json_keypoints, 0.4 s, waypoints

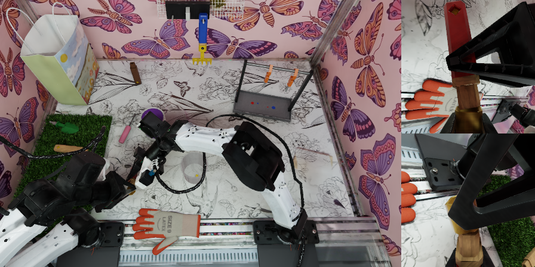R 150 175 101, -57 67 -47, 38 72 58, 20. L 104 171 140, 26 -51 -82, 42 -70 57, 24. Camera -93 -21 849, 47 -2 -88, -2 -100 2
{"right": {"points": [217.9, 93.7, 158.2, 142.4, 160.2, 89.8, 157.3, 189.0, 112.9]}, "left": {"points": [72.8, 233.0, 238.3, 113.2, 155.6, 153.0, 94.4, 186.8, 127.4]}}

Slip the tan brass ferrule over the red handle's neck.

{"right": {"points": [213.3, 94.2, 158.5, 139.1, 166.7, 97.4, 146.6, 181.3, 108.9]}, "left": {"points": [76.1, 234.6, 235.5, 114.5, 168.2, 142.7, 106.0, 182.2, 131.3]}}
